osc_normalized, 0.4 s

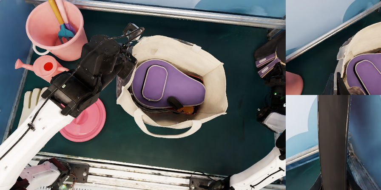R 518 -535 101, 100 -6 5, -4 -91 -41, 29. L 419 75 300, 79 -32 -53, -49 -85 -22, 7. Camera 150 7 803, 25 2 -97, 11 -99 1

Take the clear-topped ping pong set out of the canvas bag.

[-0.002, -0.008, 0.004, 0.002, -0.001, -0.009, -0.32, 0.001, 0.000, 0.000, 0.000, 0.000, 0.000, 1.00]
